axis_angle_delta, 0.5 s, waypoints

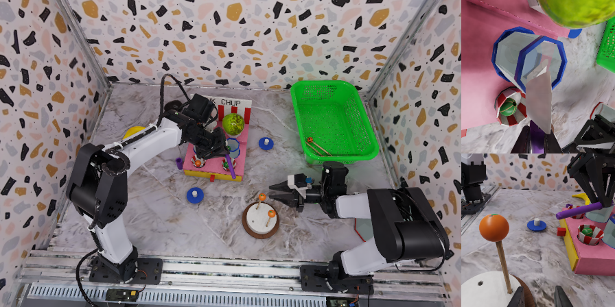R 227 -119 93, 7 99 -15, 100 -6 6, 26. L 348 34 121, 13 -57 -81, 19 -79 59, 12. Camera -102 14 843, 53 0 -85, 4 -100 2

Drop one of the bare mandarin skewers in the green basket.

right position: -3.2 0.8 -2.4; rotation: 0.25 0.70 0.66 4.1; gripper: 2.6
left rotation: 0.41 0.89 0.19 0.1; gripper: 0.5
